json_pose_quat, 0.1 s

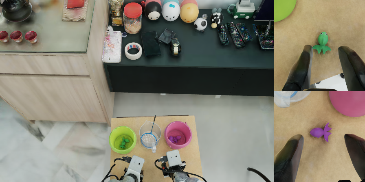R 275 -98 226, 66 11 -75, 17 -99 0, 52. L 249 44 223, 51 -22 -83, -42 -91 -1, 34. Camera 59 32 1295, 46 -1 -89, -5 -100 -2
{"right": {"position": [0.275, -0.098, 0.226], "rotation": [0.030, -0.931, -0.081, -0.356], "gripper": 0.052}, "left": {"position": [0.249, 0.044, 0.223], "rotation": [0.058, 0.935, -0.205, 0.283], "gripper": 0.034}}

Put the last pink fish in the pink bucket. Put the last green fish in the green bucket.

{"right": {"position": [0.271, -0.097, 0.224], "rotation": [0.033, -0.932, -0.080, -0.352]}, "left": {"position": [0.247, 0.043, 0.223], "rotation": [0.058, 0.934, -0.209, 0.283]}}
